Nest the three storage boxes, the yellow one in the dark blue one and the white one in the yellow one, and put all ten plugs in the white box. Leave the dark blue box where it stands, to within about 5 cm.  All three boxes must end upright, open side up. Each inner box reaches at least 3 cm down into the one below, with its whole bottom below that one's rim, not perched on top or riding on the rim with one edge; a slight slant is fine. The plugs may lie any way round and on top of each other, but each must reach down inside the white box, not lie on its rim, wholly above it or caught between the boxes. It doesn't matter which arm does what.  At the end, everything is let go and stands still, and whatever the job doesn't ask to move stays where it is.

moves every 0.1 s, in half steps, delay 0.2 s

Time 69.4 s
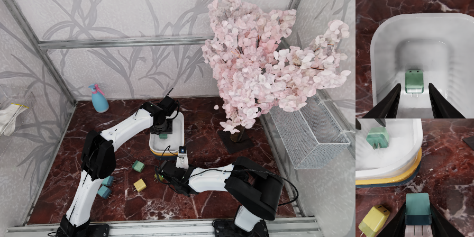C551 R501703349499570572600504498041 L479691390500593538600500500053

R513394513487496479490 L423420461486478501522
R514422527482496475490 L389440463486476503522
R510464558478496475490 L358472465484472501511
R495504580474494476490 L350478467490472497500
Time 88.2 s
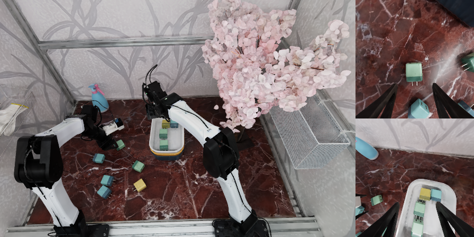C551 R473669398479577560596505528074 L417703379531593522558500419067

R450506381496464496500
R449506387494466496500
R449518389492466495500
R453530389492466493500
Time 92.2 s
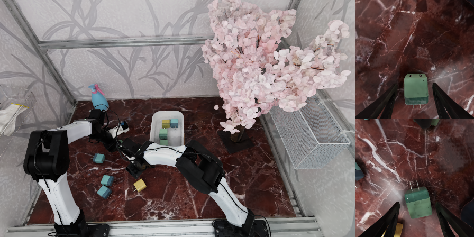C551 R449714351471593523562499579071 L420713382530593522560500420067

R502516500498502498460 L500498500500498500460
R504508498498500498460 L500498500500500500460
R502502498500500498460 L500496500500500500460
R502502498500500498460 L500496500500500500460
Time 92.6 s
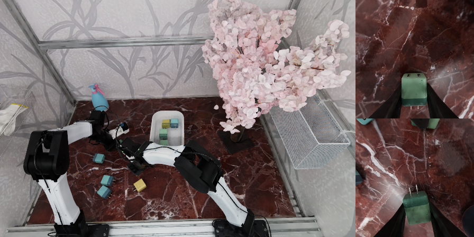C551 R448715352471593524563500578046 L420714381530593522560499420042

R502502498500500498460 L500496500500500500460
hold
hold
L500496500
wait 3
L500496502
L500496502
L500496504
R504502500 L500496504
R502476498 L500496504
R502450496 L500496504
R500408494500512500490 L500496504
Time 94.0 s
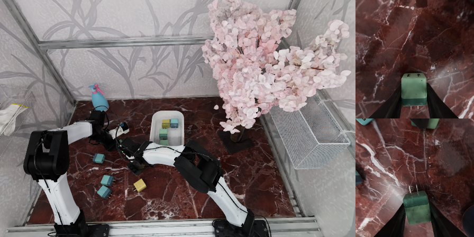C551 R448715352471593524563500577045 L420714381530593522560499420041

R494370494502522504490 L500496504
R494340492502530506490 L500498504
R495324486504534508490 L500498502
R511318483504536506490
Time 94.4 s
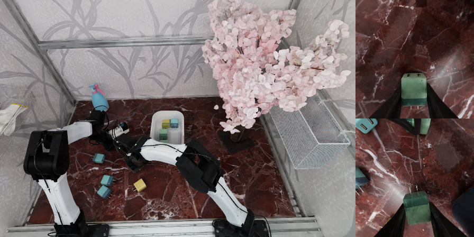C551 R448707353476594524568499573045 L420714381530593521560499420041

R529322486502538504490
R556354493500536502490
R574388499500532500490
R603438514498532496490
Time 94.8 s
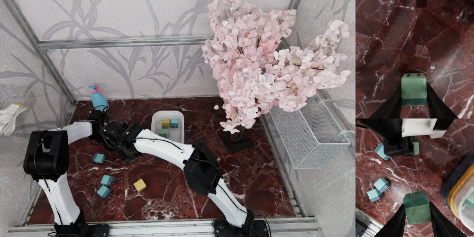C551 R446683353477593530580500560045 L420714381530593521560499420041

R616462531500532498490
R632476560504538502490
R633478578506540506490
R616476599511540509490
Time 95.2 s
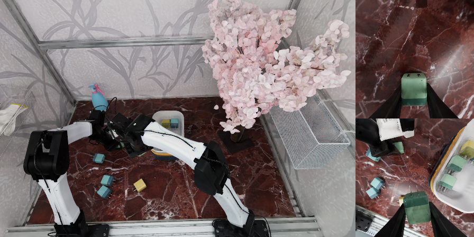C551 R460678355486594530588498547045 L420714381530593521560499420041

R603478610513540511490
R585484613513536511490
R573490610512534507490
R548520589510530505490
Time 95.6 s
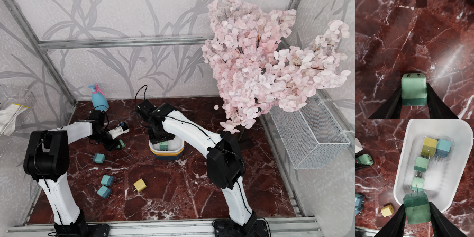C551 R481679371494595532597497525045 L420714381530593521560499420041

R529550572508528505490
R509572542506520504490
R499578520506516504490
R495568512506510504490
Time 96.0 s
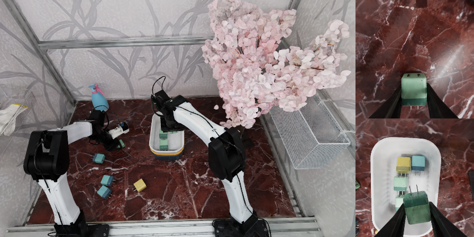C551 R492684385499594535600498507045 L420714381530593521560499420041

R493556512508506505490
R489530515510504505490
R491512515510502505490
R491500513510500503490
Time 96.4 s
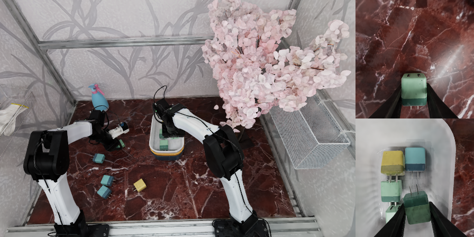C551 R492696385501594534600498502045 L420714381530593521560499420041

R495498508508500501490
R498498504504500502514 L500472498
R498498500504500500513 L498444496500498500490
R498470500504500500512 L510396497500482500490
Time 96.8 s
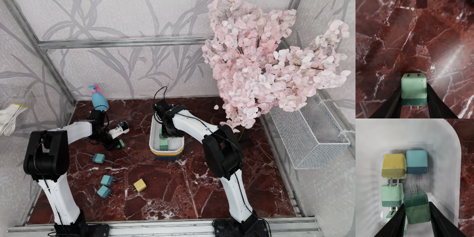C551 R492696386500593536600499501045 L420714381530593522560499420041

R500442498 L522362499500466500490
R502394496508496501500 L558354496496452498490
R504352494516492503500 L586364493492444497490
R522346475520490505500 L610394491486438497490
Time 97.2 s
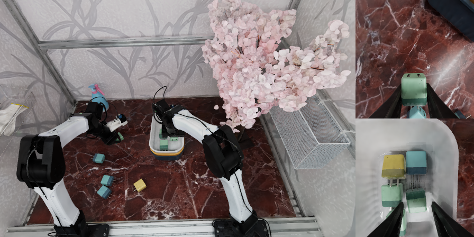C551 R492695387501593537600499501057 L422697383528592529567503426041

R543348453522488503500 L616416493482432497490
R572390427524486502500 L618442497482430499490
R593440410522486501500 L617468505480428501490
R604494401524484498500 L611524507478428503490
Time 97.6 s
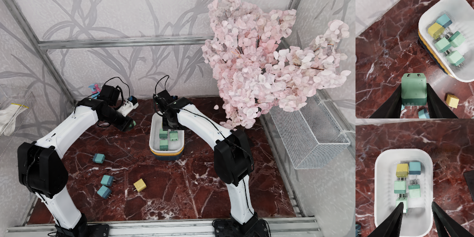C551 R495676384497589545600501503057 L444672385524589538582502443041

R601512414530484504500 L607562509476428505490
R595520422537482508500 L589600508478430507490
R592520432541482509500 L577616515485432509490
R582516439541482511500 L545622515489442509490
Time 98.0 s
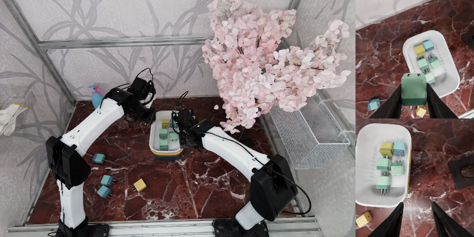C551 R514679363497587550599498511057 L469668386517590539594497467041

R577516443541482509500 L521616521493450508490
R555510454535482510500 L501600522497464508490
R538504464529482508500 L492590529500476506490
R511492487520484507500 L489572523501486508490
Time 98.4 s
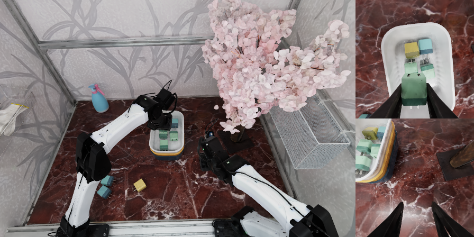C551 R532688348493578562599497514057 L480682386507593536599497490041

R494488500512486505500 L489562517499490508490
R484484507508488505500 L489548515501494508490
R486488507506490506500 L487546513499494510490
R488488505504492506500 L485546509497496510514
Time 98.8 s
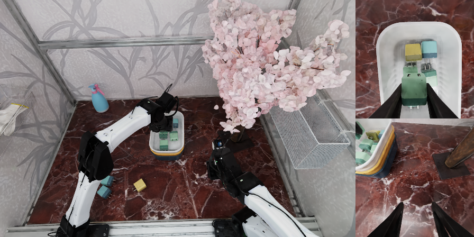C551 R536688345489572569598497518057 L481687388505593537600496496041

R490490505504492506500 L485540509497496510513
R490492503504494504500 L486510505497498510512
R492492502 L486474499497500508500
R496494500 L487422489498514504500
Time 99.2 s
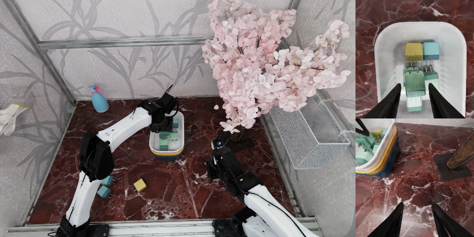C551 R536688345487571569598498520057 L480690389503593538600498497052

L487382479500526502500
L473392452498534504500
L463406424496540504500
L453440391494544504515
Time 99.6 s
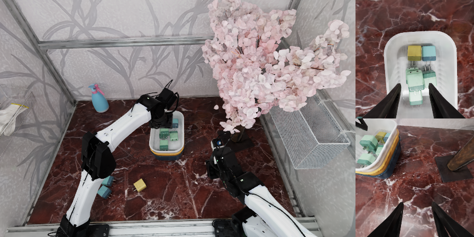C551 R535687345486570570598499521057 L480681390504592539600499493052

L450460381498546500515
L452482371502552496508
L460494368505558492500
L461508364507562490500
